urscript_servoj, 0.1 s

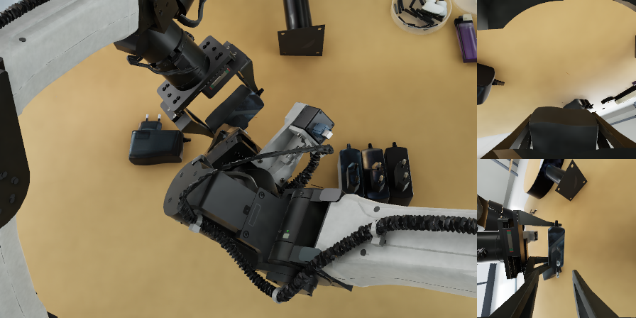R joints 70 105 63 -5 44 97, 261 69 114, 82 22 -53, -32 -60 -74, 47. L joints -22 117 89 -60 30 -62, 330 84 75, -17 -47 -87, 65 -71 26, 78. Camera -4 0 701, 38 10 -92, 3 -99 -10
servoj([1.2237, 1.8411, 1.1077, -0.0944, 0.7630, 1.6991]) # right
rq_move(127) # right
servoj([-0.3918, 2.0468, 1.5513, -1.0488, 0.5230, -1.0780]) # left
rq_move(42) # left

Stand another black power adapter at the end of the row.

servoj([1.2000, 1.8774, 1.1315, -0.0815, 0.7574, 1.6887]) # right
rq_move(125) # right
rq_move(53) # left
